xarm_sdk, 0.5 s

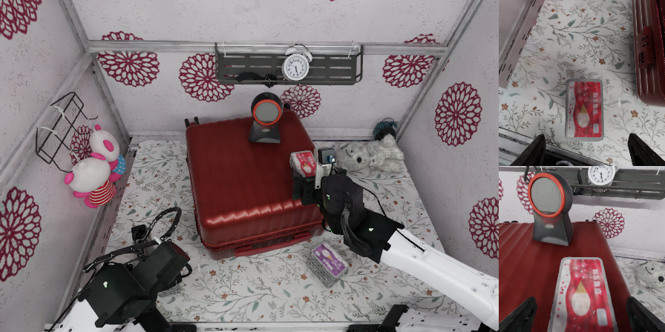R 336 -92 307, 95 18 -25, 19 -98 0, 88. L 132 296 180, 56 18 -81, 30 -95 0, 79. Camera -121 77 879, 64 -2 -77, -1 -100 1
right.set_servo_cartesian([336.2, -92.4, 306.7, 179.4, -75.6, 11.5])
right.set_gripper_position(807)
left.set_servo_cartesian([131.8, 296.2, 180.4, -180.0, -36.1, 17.6])
left.set_gripper_position(725)

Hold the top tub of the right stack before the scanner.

right.set_servo_cartesian([336.6, -93.0, 300.1, 177.9, -74.8, 13.3])
right.set_gripper_position(777)
left.set_servo_cartesian([131.8, 296.3, 180.4, -179.9, -36.2, 17.7])
left.set_gripper_position(740)
